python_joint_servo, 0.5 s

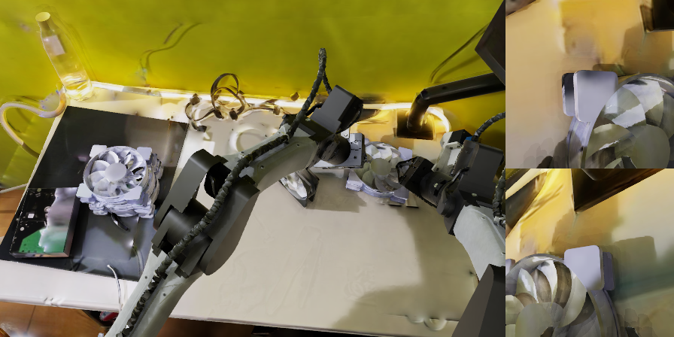R joints 4 137 99 -8 -23 20, 595 -107 33, 60 44 -66, 8 -86 -50, 43. L joints -16 144 116 -25 14 -34, 585 7 28, 50 -40 -77, 8 -86 50, 43. Camera 71 11 754, 48 21 -85, 41 -91 0
right.servo_j([0.075, 2.396, 1.735, -0.147, -0.406, 0.343])
right.gripper.move(0.043)
left.servo_j([-0.286, 2.507, 2.028, -0.443, 0.244, -0.590])
left.gripper.move(0.043)

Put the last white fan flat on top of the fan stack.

right.servo_j([0.105, 2.394, 1.737, -0.130, -0.455, 0.350])
right.gripper.move(0.036)
left.servo_j([-0.314, 2.511, 2.051, -0.418, 0.280, -0.606])
left.gripper.move(0.037)
